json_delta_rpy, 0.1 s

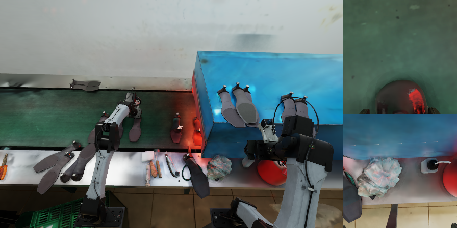R 187 -356 314, 47 -1 -88, -3 -100 0, 92. L 623 237 16, 48 -8 -87, -18 -98 -1, 51. Camera -109 2 856, 67 -1 -75, 0 -100 2

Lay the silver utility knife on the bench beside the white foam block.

{"left": {"position": {"x": -10.3, "y": -2.4, "z": 6.6}, "rotation": {"roll": 0.0, "pitch": 1.5, "yaw": 0.3}, "grip": 0.56}}
